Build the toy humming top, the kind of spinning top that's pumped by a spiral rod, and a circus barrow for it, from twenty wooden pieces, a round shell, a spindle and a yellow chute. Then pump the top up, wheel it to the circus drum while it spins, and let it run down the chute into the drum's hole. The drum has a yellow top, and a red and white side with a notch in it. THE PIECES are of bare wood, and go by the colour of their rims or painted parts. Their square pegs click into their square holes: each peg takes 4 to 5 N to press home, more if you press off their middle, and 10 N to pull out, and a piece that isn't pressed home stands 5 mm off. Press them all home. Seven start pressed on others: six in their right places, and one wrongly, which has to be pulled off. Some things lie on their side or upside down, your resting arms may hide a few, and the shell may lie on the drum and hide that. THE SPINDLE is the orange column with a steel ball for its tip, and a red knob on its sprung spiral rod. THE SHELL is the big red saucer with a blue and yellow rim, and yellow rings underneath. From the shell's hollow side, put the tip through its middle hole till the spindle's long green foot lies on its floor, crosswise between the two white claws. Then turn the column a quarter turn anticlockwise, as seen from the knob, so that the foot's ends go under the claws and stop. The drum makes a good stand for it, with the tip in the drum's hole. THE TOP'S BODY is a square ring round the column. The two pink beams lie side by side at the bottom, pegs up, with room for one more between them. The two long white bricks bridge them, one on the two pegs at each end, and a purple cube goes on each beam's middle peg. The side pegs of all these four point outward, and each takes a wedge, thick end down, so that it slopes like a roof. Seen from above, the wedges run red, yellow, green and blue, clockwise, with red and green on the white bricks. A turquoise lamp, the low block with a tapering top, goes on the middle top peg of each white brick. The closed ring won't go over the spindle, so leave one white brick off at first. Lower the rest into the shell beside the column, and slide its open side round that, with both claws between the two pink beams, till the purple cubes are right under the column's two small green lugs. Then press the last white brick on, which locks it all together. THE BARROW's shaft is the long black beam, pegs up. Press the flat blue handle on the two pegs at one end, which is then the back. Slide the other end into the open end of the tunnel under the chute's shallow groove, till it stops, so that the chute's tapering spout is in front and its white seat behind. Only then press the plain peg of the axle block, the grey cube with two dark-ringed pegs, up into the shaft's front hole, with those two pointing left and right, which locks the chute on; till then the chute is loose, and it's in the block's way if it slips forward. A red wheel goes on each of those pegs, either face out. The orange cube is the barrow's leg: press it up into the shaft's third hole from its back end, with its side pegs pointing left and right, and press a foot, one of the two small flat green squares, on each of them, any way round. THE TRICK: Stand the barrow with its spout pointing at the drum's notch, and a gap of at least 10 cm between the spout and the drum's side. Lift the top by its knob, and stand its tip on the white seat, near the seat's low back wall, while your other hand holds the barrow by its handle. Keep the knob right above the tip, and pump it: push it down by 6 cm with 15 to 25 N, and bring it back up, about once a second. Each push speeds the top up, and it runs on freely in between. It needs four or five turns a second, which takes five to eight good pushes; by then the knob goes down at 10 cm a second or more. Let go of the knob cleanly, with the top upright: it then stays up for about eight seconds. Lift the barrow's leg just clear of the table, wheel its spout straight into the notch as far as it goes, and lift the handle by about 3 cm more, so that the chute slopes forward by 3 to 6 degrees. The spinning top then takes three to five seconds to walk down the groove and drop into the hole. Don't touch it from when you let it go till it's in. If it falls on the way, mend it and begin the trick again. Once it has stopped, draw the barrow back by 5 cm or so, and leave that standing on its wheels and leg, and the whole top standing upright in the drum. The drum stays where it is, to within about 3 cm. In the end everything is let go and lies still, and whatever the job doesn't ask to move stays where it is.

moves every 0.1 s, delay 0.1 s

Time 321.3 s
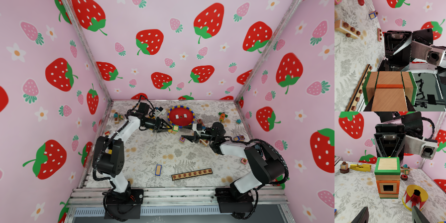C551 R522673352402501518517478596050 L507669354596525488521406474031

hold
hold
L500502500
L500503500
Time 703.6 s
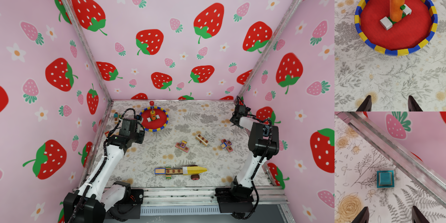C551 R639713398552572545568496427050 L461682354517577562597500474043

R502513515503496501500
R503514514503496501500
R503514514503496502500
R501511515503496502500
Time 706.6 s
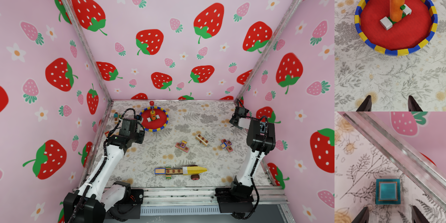C551 R643723403550573546571496429050 L461682354517577562597500474043

R508501512503499500500
R507501510503499500500
R506502509503500500500
R506502509503500500500
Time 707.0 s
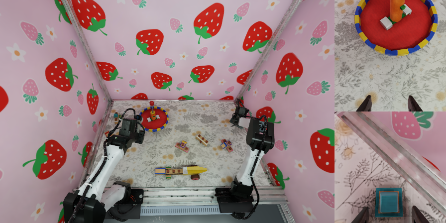C551 R644725405550573546571497430050 L461682354517577562597500474043

R507502510503500500500
R506500508503500500500
R505498507503499500500
R503498505
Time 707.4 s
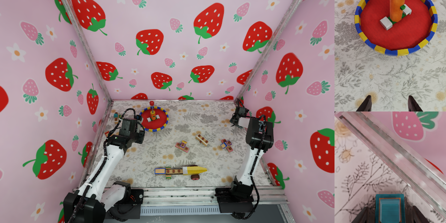C551 R645726406550573547571497429050 L461682354517577562597500474043

R503498505
R503498504
R503498504
R503498504
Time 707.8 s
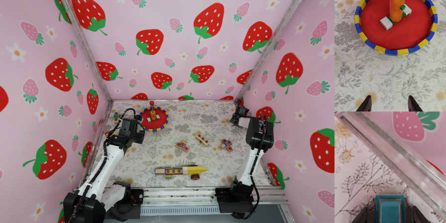C551 R646726407549573548571498430050 L461682354517577562597500474043

R502498503
R500498502
R500499501
hold
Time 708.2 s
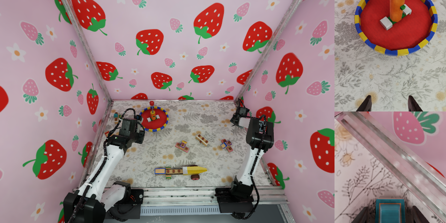C551 R646726407549572549571498430050 L461682354517577562597500474043

hold
R500500500500501500460
R500500500500501500460
R500499500500501500468
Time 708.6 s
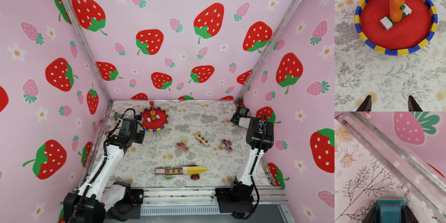C551 R646725408549572549571499430030 L461682354517577562597500474043

R500500500500500500470
R499500499500500500470
R500500499500500500470
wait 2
R500494499
R500487499
R490484499499496500490
R481482499498492501490
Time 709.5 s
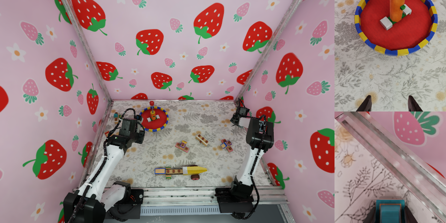C551 R646726407549572549571499430030 L461682354517577562597500474043

R468478498498485501490
R456475497497480502490
R462477496498482501490
R460478495498481501490
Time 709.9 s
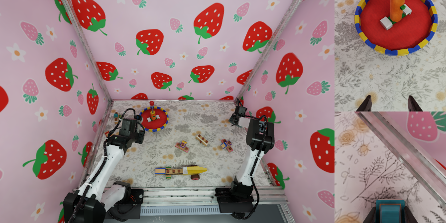C551 R638722407541574553580498440030 L461682354517577562597500474043

R458482491497480501490
R464486490497483501490
R460483490498480501490
R457482488498478501490
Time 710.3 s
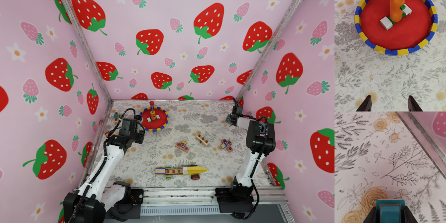C551 R628719406532576557589497454030 L461682354517577562597500474043

R464484488499482501490
R460483487499480501490
R457483486499479501490
R464486485499482501490
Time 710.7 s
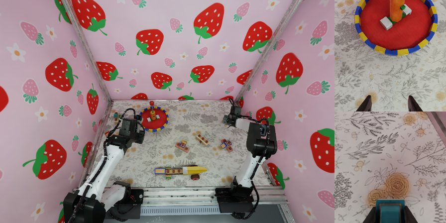C551 R618717403521577560596498471030 L461682354517577562597500474043

R461485484499480501490
R459485481499478501490
R464488482499481501490
R460488480500480501490
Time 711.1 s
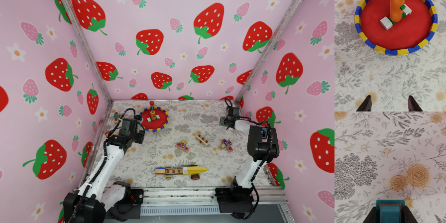C551 R608714399510578562599498488030 L461682354517577562597500474043

R458488477500478501490
R465490479500481501490
R463488478501480502490
R461488476501478502490
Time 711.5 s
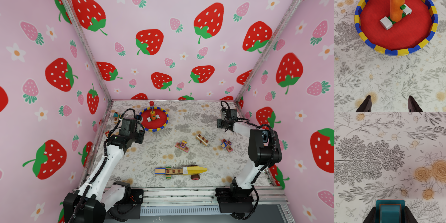C551 R599713395500578563600498503030 L461682354517577562597500474043

R466491476500481501490
R463490475501479501490
R461491472501478502490
R467494473501481502490
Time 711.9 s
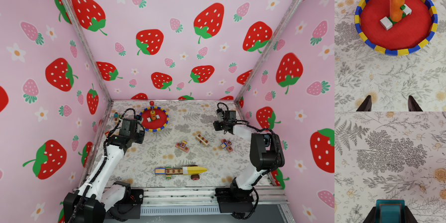C551 R589711389487577562597498522030 L461682354517577562597500474043

R464493471501479502490
R463494468502478502490
R468495471501481502490
R466495469502479503490
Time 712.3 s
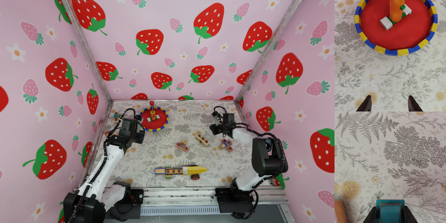C551 R580710382476577559592499539030 L461682354517577562597500474043

R468495470502479503490
R470497469502481503490
R472497472503482503490
R475497474503484503490
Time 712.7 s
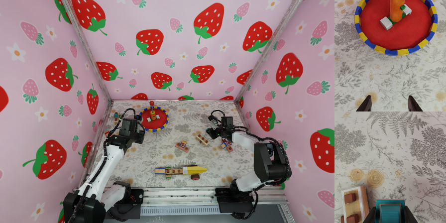C551 R573710375466576556585499553030 L461682354517577562597500474043

R478498477503485503490
R480496480503487503490
R483495484503489503490
R485497485503490503490
